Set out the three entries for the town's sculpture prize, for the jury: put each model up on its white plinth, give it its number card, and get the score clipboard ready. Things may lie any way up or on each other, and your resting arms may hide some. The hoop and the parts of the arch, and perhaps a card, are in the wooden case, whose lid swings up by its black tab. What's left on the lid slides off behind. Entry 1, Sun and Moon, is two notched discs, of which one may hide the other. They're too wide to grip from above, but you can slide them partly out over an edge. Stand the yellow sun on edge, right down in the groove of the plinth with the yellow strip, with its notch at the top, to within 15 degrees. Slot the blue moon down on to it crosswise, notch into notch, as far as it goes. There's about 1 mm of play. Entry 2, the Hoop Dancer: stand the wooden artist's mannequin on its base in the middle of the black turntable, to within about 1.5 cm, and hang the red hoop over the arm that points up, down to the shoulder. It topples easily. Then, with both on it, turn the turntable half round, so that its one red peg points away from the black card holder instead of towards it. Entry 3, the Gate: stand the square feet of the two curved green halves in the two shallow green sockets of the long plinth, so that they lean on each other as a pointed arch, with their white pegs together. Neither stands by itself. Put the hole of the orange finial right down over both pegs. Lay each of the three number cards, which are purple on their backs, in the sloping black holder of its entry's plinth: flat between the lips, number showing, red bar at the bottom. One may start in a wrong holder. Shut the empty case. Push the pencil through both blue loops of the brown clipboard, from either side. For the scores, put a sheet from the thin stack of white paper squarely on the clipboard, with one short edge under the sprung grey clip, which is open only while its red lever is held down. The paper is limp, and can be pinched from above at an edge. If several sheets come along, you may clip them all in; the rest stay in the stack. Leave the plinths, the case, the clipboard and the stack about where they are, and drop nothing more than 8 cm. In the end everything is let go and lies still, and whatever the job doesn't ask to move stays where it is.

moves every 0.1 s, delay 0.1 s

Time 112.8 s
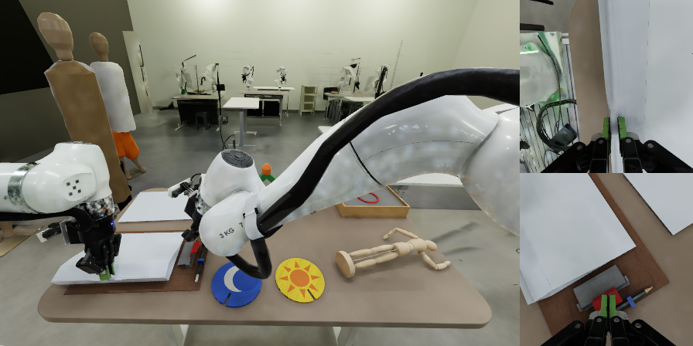C528 R454621371456587524546499589000e572522299 L403629342502597477496523597009e398511249

L499498501
hold
hold
L498497503
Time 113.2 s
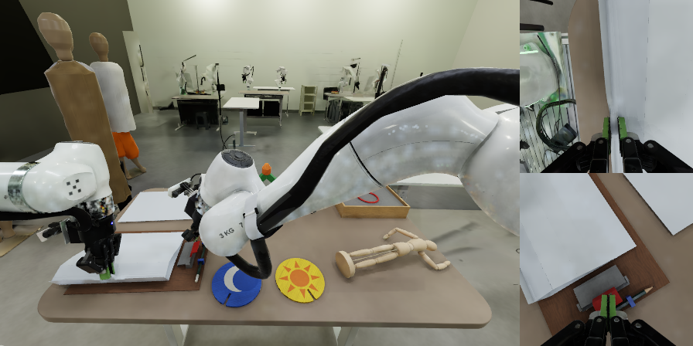C528 R454621371456587524546499589000e572522299 L403629342502597477496523597009e398511249

L496495506502500501491
L495494507
L496498507
L498500508
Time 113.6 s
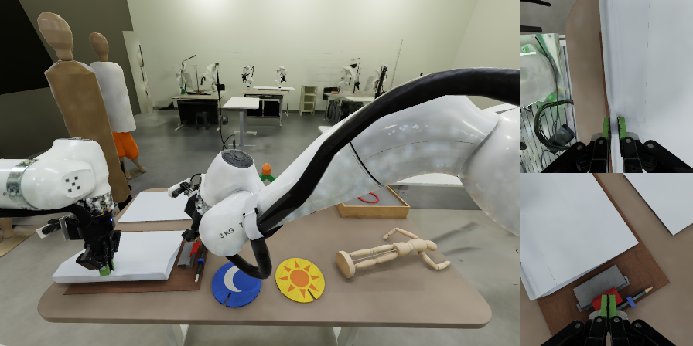C528 R454621371456587524546499589000e572522299 L402627344501598479496521598009e399511250

L498501510
L499502510
L499503508
L499505502
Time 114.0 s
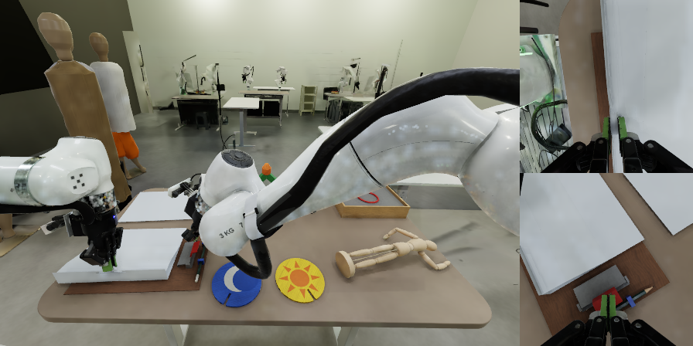C528 R454621371456587524546499589000e572522299 L402628347501598479496521598009e399510253

L499506497
L500507492
L500509490
L500511489
